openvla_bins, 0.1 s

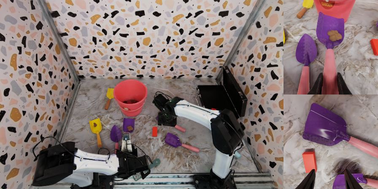R 142 177 886, 1 52 86, 99 9 -7, 50. L -76 273 805, -5 -30 95, 100 -4 4, 20. Camera 871, 0 -65 -76

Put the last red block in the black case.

123 129 128 128 127 127 137 128 128 128 128 128 128 0
